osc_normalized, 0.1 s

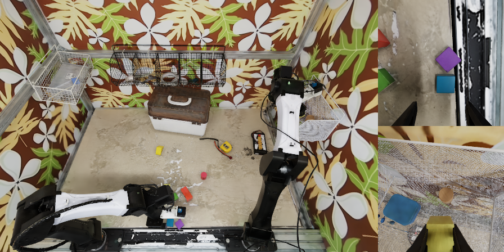R 413 -507 336, 16 -76 -63, -98 -21 1, 29. L 76 37 59, -4 -31 -95, -100 8 1, 57. Camera -108 -60 898, 62 0 -78, 0 -100 0

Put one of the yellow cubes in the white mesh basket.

[-0.002, -0.008, -0.025, 0.027, 0.013, -0.002, 1.00, -0.010, -0.021, -0.030, -0.010, -0.011, 0.012, -0.20]
